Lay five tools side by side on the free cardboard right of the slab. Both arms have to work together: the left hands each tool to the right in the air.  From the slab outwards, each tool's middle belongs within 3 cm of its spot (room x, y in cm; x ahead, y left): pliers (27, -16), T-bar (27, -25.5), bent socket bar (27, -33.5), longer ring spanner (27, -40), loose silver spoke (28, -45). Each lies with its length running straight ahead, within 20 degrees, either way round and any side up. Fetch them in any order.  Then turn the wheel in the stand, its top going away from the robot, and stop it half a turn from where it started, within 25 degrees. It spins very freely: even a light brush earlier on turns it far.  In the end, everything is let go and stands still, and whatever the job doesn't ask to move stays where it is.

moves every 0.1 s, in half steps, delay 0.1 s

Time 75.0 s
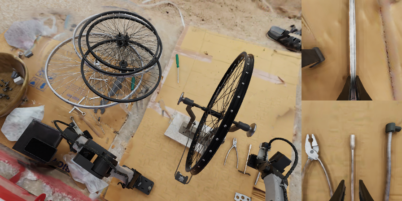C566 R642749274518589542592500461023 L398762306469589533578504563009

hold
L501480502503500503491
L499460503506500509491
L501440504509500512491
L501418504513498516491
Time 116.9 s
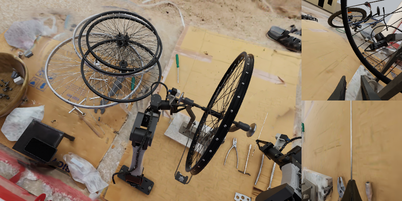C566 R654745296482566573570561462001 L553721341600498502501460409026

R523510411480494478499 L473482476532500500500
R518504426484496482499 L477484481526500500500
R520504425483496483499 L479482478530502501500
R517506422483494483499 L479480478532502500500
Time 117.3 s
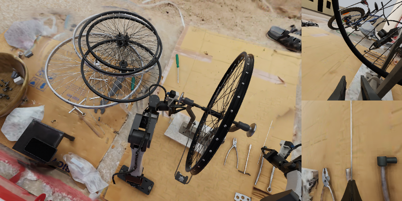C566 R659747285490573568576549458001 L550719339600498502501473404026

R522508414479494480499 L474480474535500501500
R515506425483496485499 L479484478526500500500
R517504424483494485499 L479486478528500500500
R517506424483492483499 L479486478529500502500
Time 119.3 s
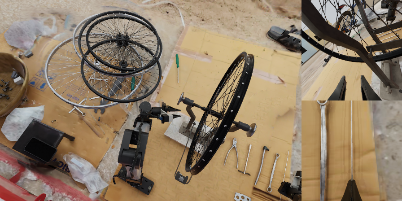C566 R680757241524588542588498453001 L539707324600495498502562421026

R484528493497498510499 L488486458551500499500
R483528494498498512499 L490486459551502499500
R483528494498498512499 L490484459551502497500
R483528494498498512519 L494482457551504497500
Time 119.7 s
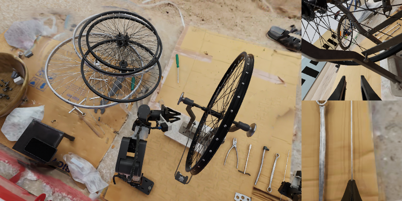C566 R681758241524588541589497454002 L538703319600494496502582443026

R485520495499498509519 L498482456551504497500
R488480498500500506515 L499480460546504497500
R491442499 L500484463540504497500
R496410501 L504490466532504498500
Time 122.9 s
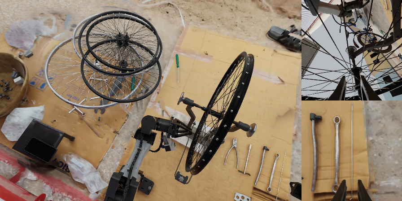C566 R679738241521589542589500454020 L544678294596494472522577560026

R497506499
R497506499
R497506499
R497504499
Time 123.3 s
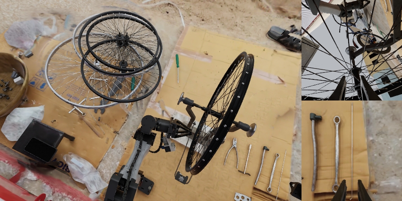C566 R679738241521589542589500454020 L544678294596495472522579558026

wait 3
L504504488500504500500
L508510477498506501500
L516512470496510501500
L521518470494512502500
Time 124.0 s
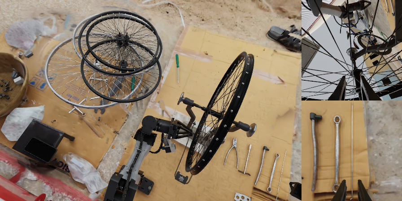C566 R679738240521589541589501454020 L545677291595495469523578558026

L520524475493512503500
L519526482491510504500
L515528488491508504500
L511526496491504504500
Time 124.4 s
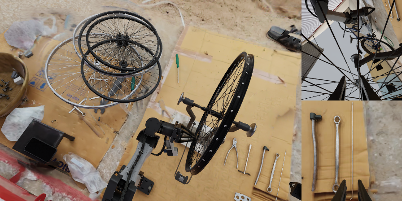C566 R679738240521589541589501454020 L548677287593495463527578556026

L509526496491504504500
L510524494491504506500
L514526492490506506500
L513526490490506506500
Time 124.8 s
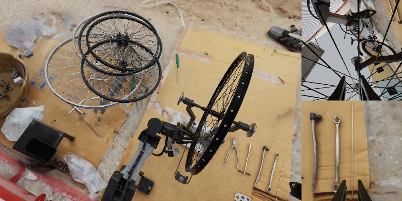C566 R679738240521589541589501454020 L550679285591495460528579554026

L511520496491504504500
L507518502493502503500
L504518505493500503500
L504516505493500503500
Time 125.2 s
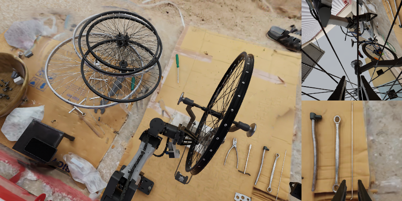C566 R679738240521589541589501454020 L551679284590495458529580553026

L501516504494500502500
L502518506493500503500
L501516504494500502495
L501510502496498501495
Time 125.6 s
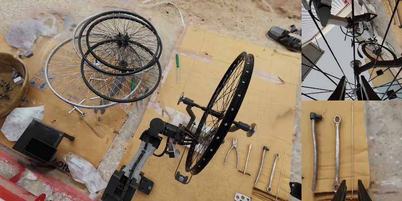C566 R679738240520589541589501454020 L551681284591495458529581551025

L500504500498498501494
L500500500500498500494
L500500500500498500494
L500500500500498500494
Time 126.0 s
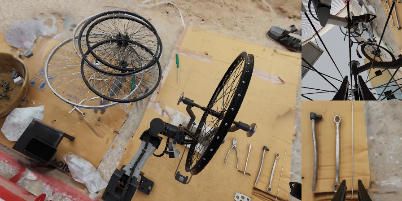C566 R679738240520589541589501454020 L551681284591495458528582550017

L500498500500500500494
L500498500502500499495
L500498500502500499495
L500498500502500499495
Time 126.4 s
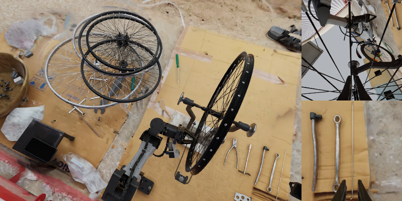C566 R679738240520589541589501454020 L551682284591495458528582550006

L500498500500500500495
hold
hold
hold
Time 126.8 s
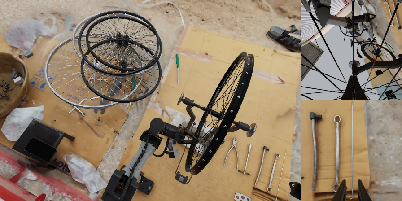C566 R679738240520589541589501454020 L551681284591495458528581551003

L500498500498500501507
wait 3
L498482494483498507500
L494464490468498513500
L492446486455496518500
L492440486450496520500
L494440491448496521500
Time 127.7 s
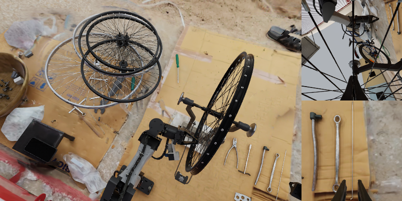C566 R679738240520589541589501454020 L550676282591494459523589539003

L496440495448496521500
L500440500448496521500
L501440504445496520500
L504440509445496520500
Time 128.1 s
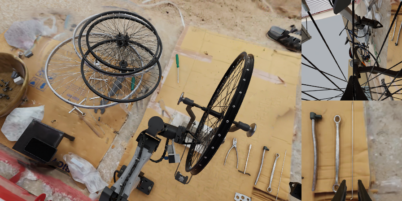C566 R679738240520589541589501454020 L549666281592494462511599512003

L505440513446496521500
L508440516446498521500
L510442520446498521500
L512448525446498521500
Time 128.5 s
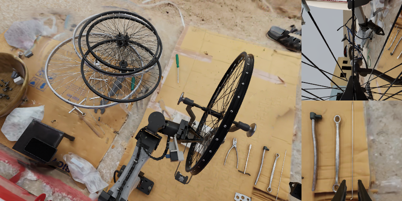C566 R679738240520589541589501454020 L549656282593493464501599485003

L513450527448498521500
L517452532446498521500
L518454534446498521500
L519458538446498521500
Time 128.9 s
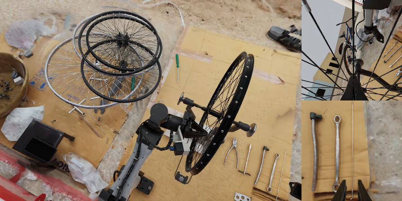C566 R679738240520589541589501454020 L551648285594494466492592462003

L521462541446500521500
L522466545446500521500
L525468546446500521500
L525474548446500521500
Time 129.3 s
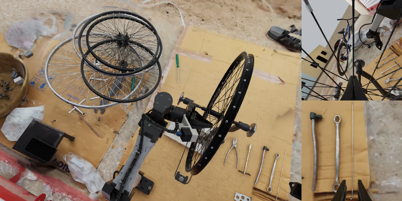C566 R679738240520589541589501454020 L554640290595495468484578439003

L526476550446500521500
L527482552446500521500
L528486554446500521500
L528490555446500521500
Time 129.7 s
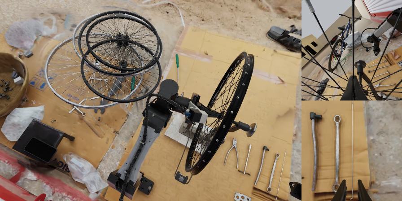C566 R679738240520589541589501454020 L557635297595496470477557421003

L529494557446500521500
L532500558444500522500
L532504558444498522500
L532510558444498522500
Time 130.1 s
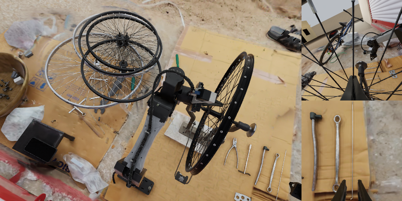C566 R679738240520589541589501454020 L562632305596498472474532409003

L532514558443498520500
L532520558442498521500
L532524560442496521500
L533530562440496522500
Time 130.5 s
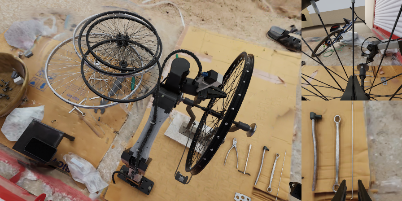C566 R679738240520589541589501454020 L566631314597500475475506403003

L532534560440494522500
L532540558440492522500
L531544557440492522500
L530548555440490522500
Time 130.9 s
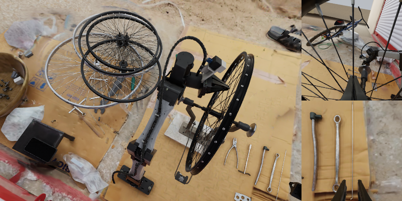C566 R679738240520589541589501454020 L571634322598502480480479404003

L530552553440490522500
L519544538453492517500
L517546532456492515500
L515544526461492515500
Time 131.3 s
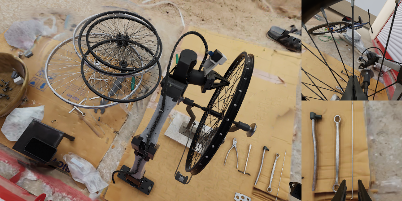C566 R679738240520589541589501454020 L574638329599506486490456411003

L515544526461494515500
L511538522468498513500
L509538518470498510500
L508534514473498508500
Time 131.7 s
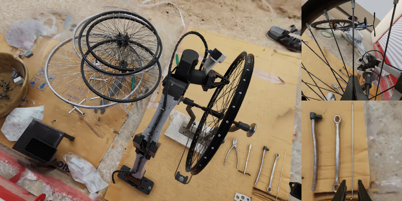C566 R679738240520589541589501454020 L576642332599509491497445417003

L506532510475498508500
L506528509478498509500
L506528509478498509500
L505526507480500508500
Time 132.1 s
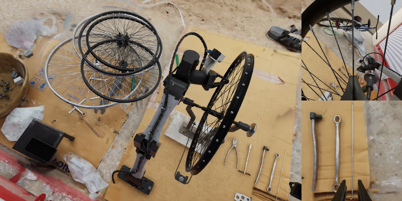C566 R679738240520589541589501454020 L577644334599512494503439421003

L504524505481502506500
L503522503483502505500
L503520503484504504500
L503518501486504503500
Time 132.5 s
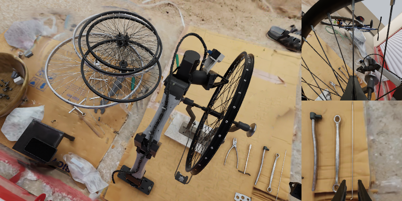C566 R679738240520589541589501454020 L578646335599514496506435424003

L503516501488504503500
L500514500488506503500
L500514500490506502500
L501512497490506502500
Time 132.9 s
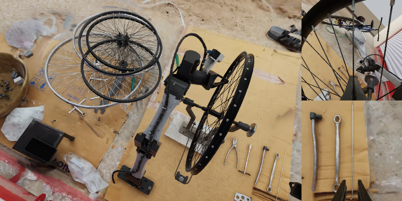C566 R679738240520589541589501454020 L578646336599514496507434425003

L502510495492506501500
L500508494494506500500
L499504492497506499500
L498502490500506500530
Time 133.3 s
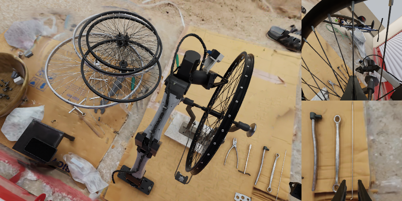C566 R679738240520589541589501454020 L578648336599515496508431428003

L500502489500506500530
L499498498506502498517
L502492510511498496500
L503492512514496497500
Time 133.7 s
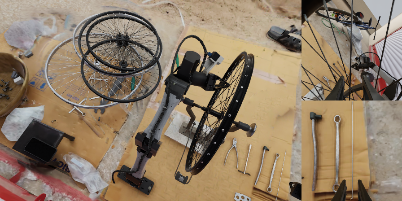C566 R679738240520589541589501454020 L578649334598516490505426432032

L503490512514494497500
L503490512512494497500
L503492512510494498500
L501494508507496497500
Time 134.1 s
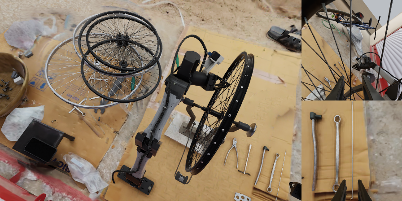C566 R679738240520589541589501454020 L578649334598515491505429430032

L502496506
hold
hold
L500506500
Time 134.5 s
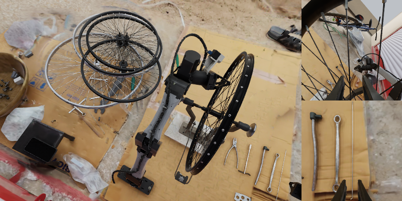C566 R679738240520589541589501454020 L578647335599514493504432427032

L499506498
hold
L499498496
L496492495
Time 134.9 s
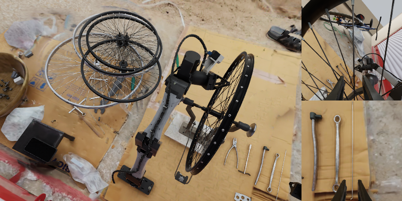C566 R679738240520589541589501454020 L579649336599515493505430428032

L496492495
L498492494
L496486491
L493480488504500499500
L493480488
L493480488
L490480491
L486478493
L484476493504498499500
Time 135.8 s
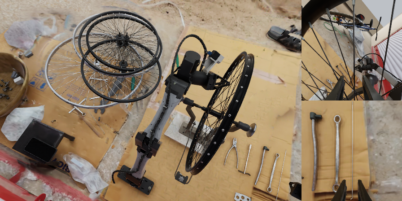C566 R679738240520589541589501454020 L579649336599515493505430429032

L481474495
L480476497504496499500
L478476498506496498500
L480478497506496498500
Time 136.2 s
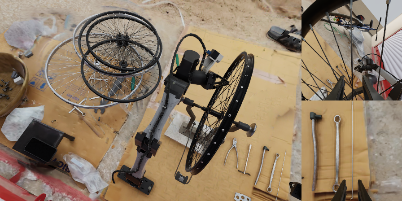C566 R679738240520589541589501454020 L578648336599514494506430428032

L480478499506496498500
L481482501
L480484504
L476482505504496499500
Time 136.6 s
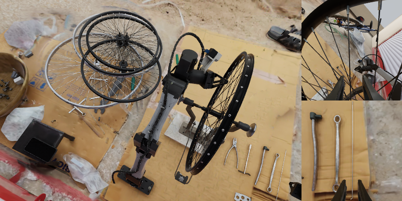C566 R679738240520589541589501454020 L576646336599514495506431428032

L472478505506494498500
L468476506506492498500
L465472505506492498500
L467472504507492497500
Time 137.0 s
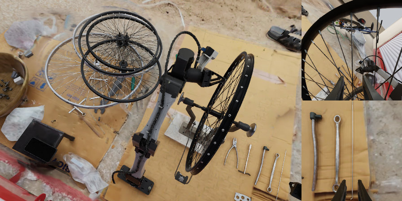C566 R679738240520589541589501454020 L572644339599513499508432427032

L475480501506496498500
L479484502504496499500
L481486501
L479484502504496499500
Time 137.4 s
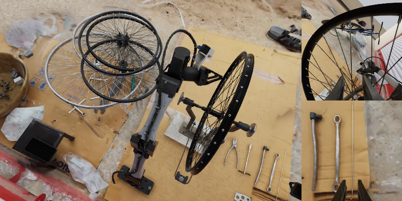C566 R679738240520589541589501454020 L569643340599513501510433427032

L477482503506496498500
L475480501506494498500
L480480497506496498500
L485482495
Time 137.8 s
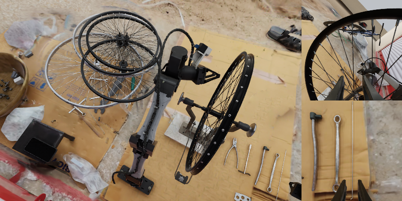C566 R679738240520589541589501454020 L567642341599512504511433427032

L491486495
L492488497
L492488497
L492488497
L494490496
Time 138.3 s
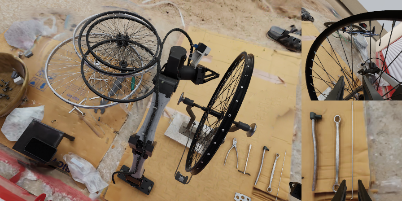C566 R679738240520589541589501454020 L566641341599512504511433426032

L494490496
L497492497
hold
hold
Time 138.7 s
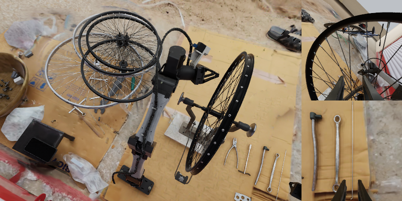C566 R679738240520589541589501454020 L565640340599512505511434425032

hold
hold
hold
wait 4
L501504502
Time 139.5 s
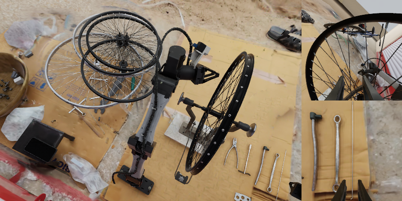C566 R679738240520589541589501454020 L565639340599511505511435425032

L501504502
L501504502
L501506502
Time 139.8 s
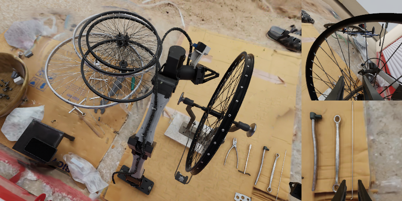C566 R679738240520589541589501454020 L565639340599511505511435425032

done
